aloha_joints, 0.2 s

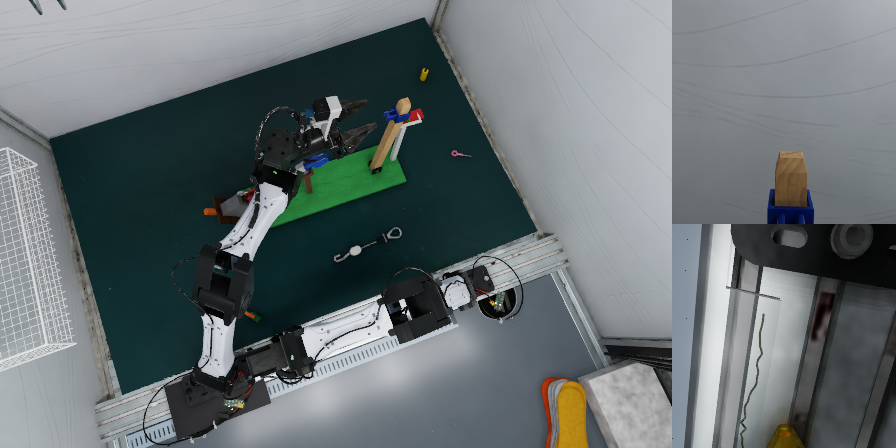R joints 89 120 88 -48 -3 -10, -3 131 21, -4 17 -98, 98 18 -1, 43. L joints -41 130 103 46 48 -16, 380 -188 327, -1 -97 23, -100 1 2, 51. Camera 9 12 1093, 23 -8 -97, -34 -94 0
[-0.714, 2.264, 1.801, 0.804, 0.840, -0.282, 0.56, 1.557, 2.102, 1.535, -0.829, -0.050, -0.183, 0.47]

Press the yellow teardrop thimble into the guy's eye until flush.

[-0.714, 2.264, 1.801, 0.803, 0.840, -0.282, 0.57, 1.557, 2.101, 1.524, -0.823, -0.042, -0.179, 0.47]
